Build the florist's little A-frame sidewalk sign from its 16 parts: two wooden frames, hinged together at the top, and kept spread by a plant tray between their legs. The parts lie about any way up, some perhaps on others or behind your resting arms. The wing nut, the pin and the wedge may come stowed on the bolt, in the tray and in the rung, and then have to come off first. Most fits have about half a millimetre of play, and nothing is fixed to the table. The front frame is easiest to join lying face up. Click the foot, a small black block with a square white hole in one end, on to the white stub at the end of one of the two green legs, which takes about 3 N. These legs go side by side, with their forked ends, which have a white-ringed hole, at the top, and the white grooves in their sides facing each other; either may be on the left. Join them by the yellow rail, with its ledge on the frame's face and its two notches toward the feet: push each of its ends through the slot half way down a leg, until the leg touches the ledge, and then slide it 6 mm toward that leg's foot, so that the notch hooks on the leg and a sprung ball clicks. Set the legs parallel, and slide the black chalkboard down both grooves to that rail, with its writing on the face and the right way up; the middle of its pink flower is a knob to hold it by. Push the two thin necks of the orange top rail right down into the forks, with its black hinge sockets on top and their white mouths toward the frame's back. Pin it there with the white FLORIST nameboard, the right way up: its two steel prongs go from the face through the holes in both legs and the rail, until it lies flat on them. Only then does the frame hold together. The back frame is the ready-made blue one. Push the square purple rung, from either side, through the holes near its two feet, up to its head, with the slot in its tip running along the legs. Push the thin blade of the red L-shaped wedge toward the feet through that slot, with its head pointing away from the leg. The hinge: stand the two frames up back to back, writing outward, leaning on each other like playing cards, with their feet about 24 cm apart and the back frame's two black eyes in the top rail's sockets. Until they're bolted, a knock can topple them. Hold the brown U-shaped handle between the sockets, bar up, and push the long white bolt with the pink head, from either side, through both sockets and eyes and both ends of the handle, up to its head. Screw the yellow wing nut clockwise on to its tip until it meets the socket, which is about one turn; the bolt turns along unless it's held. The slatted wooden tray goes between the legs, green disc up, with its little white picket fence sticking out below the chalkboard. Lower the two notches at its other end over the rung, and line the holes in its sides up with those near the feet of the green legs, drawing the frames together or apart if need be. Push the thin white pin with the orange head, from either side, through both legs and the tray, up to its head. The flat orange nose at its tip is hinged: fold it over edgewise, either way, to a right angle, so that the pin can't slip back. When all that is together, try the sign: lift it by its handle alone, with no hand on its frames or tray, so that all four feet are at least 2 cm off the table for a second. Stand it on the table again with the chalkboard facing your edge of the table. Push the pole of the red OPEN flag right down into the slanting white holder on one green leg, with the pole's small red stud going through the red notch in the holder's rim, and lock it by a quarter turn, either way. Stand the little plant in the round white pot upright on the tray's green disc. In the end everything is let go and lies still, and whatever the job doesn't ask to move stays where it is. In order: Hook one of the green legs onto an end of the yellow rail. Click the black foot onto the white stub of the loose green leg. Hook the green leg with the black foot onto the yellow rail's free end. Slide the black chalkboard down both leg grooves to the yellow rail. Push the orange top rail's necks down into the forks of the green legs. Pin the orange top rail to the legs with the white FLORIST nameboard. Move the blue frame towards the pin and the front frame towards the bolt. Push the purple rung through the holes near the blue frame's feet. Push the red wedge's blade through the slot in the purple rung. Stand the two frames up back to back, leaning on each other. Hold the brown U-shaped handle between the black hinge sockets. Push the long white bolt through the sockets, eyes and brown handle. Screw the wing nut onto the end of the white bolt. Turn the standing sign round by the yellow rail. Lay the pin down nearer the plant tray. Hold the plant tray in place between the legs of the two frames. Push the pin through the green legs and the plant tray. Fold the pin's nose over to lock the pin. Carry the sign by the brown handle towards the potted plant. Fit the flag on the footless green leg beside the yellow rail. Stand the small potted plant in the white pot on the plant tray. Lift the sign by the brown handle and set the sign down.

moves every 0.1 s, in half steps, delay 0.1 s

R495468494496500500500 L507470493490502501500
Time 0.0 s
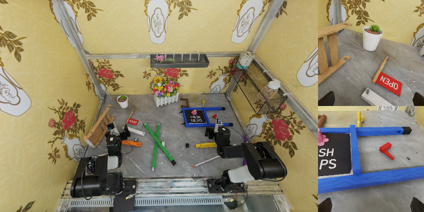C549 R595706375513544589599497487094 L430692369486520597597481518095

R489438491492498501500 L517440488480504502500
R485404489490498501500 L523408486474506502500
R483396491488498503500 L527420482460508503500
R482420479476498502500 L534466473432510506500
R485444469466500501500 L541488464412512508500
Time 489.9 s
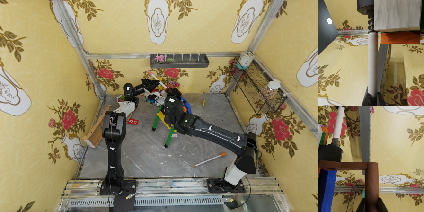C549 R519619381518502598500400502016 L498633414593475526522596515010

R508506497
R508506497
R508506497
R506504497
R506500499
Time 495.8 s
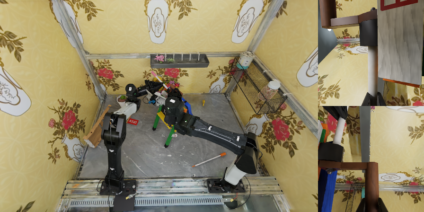C549 R520620381520501598499400501016 L504632407595477521520597516010

L480504524496490498490
L478502526496490496490
L478502526496490496490
L480504524496490498490
L480504522496490498490
L482504522496490498490
L484504519496492498490
L486504519496492498490
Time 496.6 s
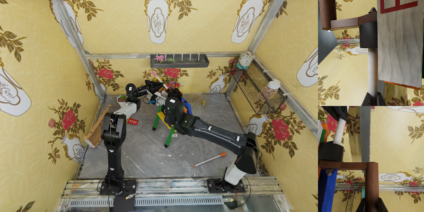C549 R520620381520501598499400502016 L504632407595477521520597516010

L487504517496492498490
L487502517496492498490
L487502517496492498490
L489502515498494498490
L495502510
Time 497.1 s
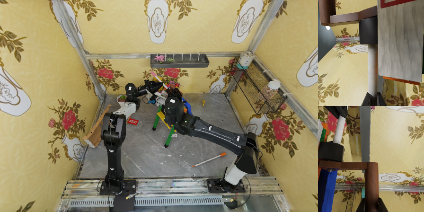C549 R520620381520501598499400501016 L503632408595478523519597515010

hold
L506500497
L506500495
L506502497
L506500495
L506500495
L506500497
L504500498
L504502498
R500494500 L500502500500500498490
R500492500
R500490500
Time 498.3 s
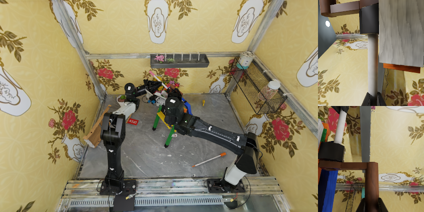C549 R520620381520501598499400502016 L502632410594477525520597515010

R500488500
R502488502 L500504500500500496490
R502488502 L500502498501500492490
R502490502 L502502496503498492490
R502490502 L503502492503498492490
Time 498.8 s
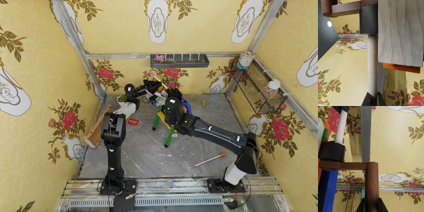C549 R520620381520502598499400502016 L502632410594475525522596516010

R500490500 L505504492498498498490
R498490498 L507504489493500507490
R498490498 L509504487489500513490
R498490500 L511504485487500517490
R500492500 L510504481491500511490
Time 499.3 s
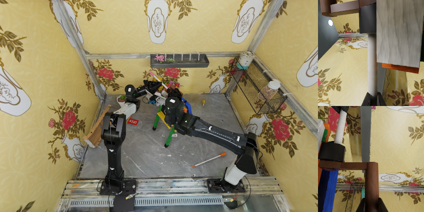C549 R521620381520502598498400502016 L502632410593475526521596515010

R500492502 L512504477496502504490
R500494500 L514504475502504496490
L516502473507504491490
L517502470506504495490
L521502468502506500490
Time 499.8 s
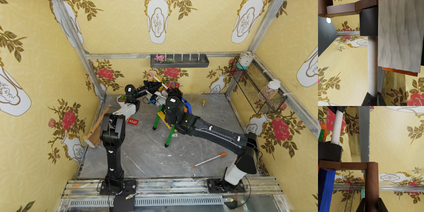C549 R521619381520501598499400502016 L502632409593475528522596515010

L521502470500506504490
L523502468499506506490
L525502466499508508490
R498500502 L525502466499508508490
L525502466501508508490
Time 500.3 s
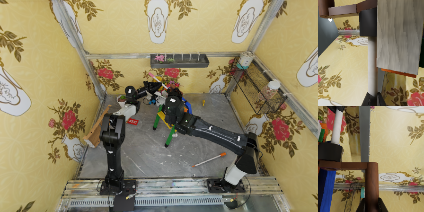C549 R521619381520501598498400502016 L502632408592474530523596515010

L525502468501508506490
L525500468501510506490
L525500468501510506490
L525500468503510508490
L525500468503510508491
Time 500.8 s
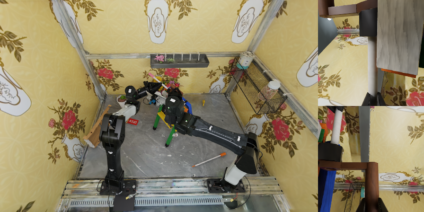C549 R521619381521501598498400502016 L502633408591474531522597514010

L521500470505510506490
R494502503 L520500472505512506490
R494502503 L520500474504512504490
R494502503 L520500474504512504490
R494502503 L518500474504512504490
R494502503 L518500474504512504490
R494502503 L518500474504512504490
R494502503 L518500474504512504490
R494502503 L518500474504512504491
R494502503 L518500474504512504491
R494502503 L518500474504512504491
R496502502 L520500474504514504491
R496502502 L515500485504512504491
R496502502 L512498495505510506491
R496502502 L506498503506510505491
